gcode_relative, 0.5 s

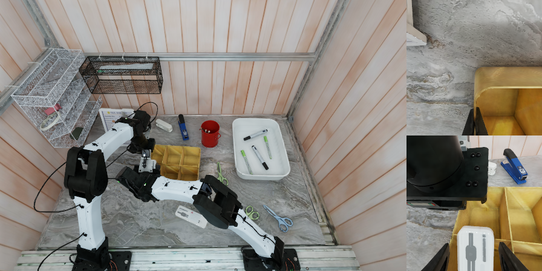R 348 169 106, 88 8 -47, 3 -99 -11, 58. L 439 200 73, 19 -3 -98, -9 -100 1, 3. Camera -124 -59 878, 64 -1 -77, -1 -100 0

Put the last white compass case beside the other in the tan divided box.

T1 G91 G1 X-33.7 Y-13.0 Z15.0 A-2.1 B9.8 C14.3 S64.0
T2 G91 G1 X0.0 Y0.0 Z0.0 A0.0 B0.0 C0.0 S0.0
